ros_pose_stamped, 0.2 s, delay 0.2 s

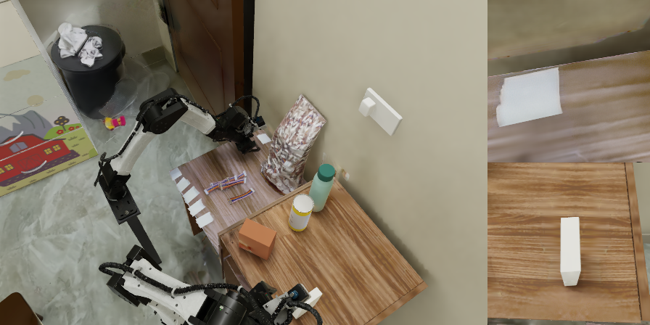R 220 -416 401, 71 3 -70, 4 -100 0, 94. L 551 220 43, 67 -15 -73, -20 -98 2, 70. Camera 46 -520 1285, 28 46 -84, 85 -52 0
right_pose: {position: {x: 0.2201, y: -0.4162, z: 0.4013}, orientation: {x: -0.922, y: -0.015, z: -0.387, w: 0.009}}
right_gripper: {position: 0.0937}
left_pose: {position: {x: 0.5514, y: 0.2204, z: 0.0434}, orientation: {x: 0.926, y: -0.088, z: 0.364, w: 0.048}}
left_gripper: {position: 0.0701}

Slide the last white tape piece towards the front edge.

right_pose: {position: {x: 0.2200, y: -0.4159, z: 0.4013}, orientation: {x: -0.922, y: -0.016, z: -0.387, w: 0.009}}
right_gripper: {position: 0.0940}
left_pose: {position: {x: 0.5720, y: 0.2392, z: 0.0344}, orientation: {x: 0.926, y: -0.063, z: 0.372, w: 0.024}}
left_gripper: {position: 0.0705}
